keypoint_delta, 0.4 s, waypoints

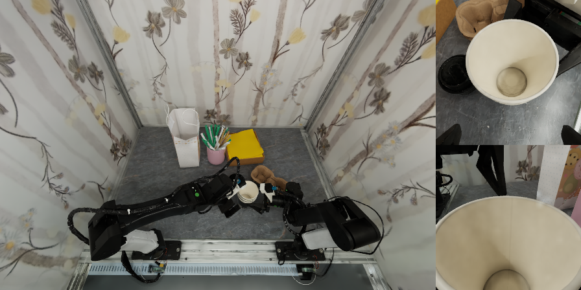R 156 774 330, -96 14 23, 24 2 97, 82. L 75 727 302, 60 74 30, 45 0 -89, 93. Camera 883, 1 78 63, 100 -1 0

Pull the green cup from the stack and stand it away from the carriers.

R501513494503497495493494488 L519499504504495497510494500
